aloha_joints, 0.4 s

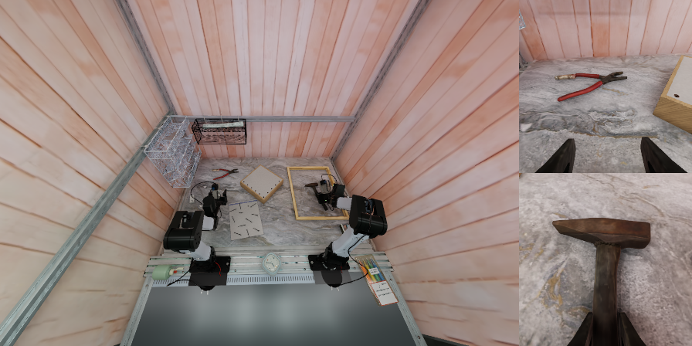R joints -17 101 42 9 -20 -22, 396 -358 15, 67 17 -72, 23 -97 -1, 21. L joints 1 90 16 60 5 0, 381 290 101, 97 -8 -24, -8 -100 2, 57. Camera -114 66 878, 63 -2 -77, -2 -100 1
[0.009, 1.579, 0.284, 1.052, 0.088, -0.002, 0.63, -0.291, 1.759, 0.725, 0.164, -0.355, -0.386, 0.23]

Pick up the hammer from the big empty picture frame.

[-0.013, 1.491, 0.214, 1.043, 0.301, 0.304, 0.62, -0.310, 1.587, 0.884, -0.211, -0.459, -0.502, 0.00]
